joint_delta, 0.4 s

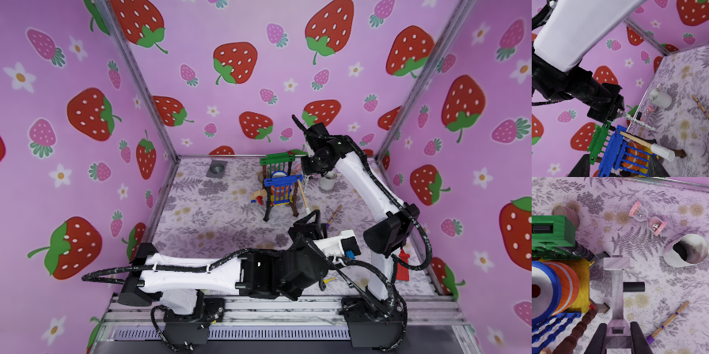R joints 27 113 125 -73 8 15, 430 -111 265, 49 9 -87, 17 -99 -1, 18. L joints -90 82 77 -12 -60 42, 146 -80 380, 86 -49 -15, -38 -43 -82, 43. Camera -124 55 882, 64 0 -77, 0 -100 -1

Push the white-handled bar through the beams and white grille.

R501517516494502503482 L490518345775489698501
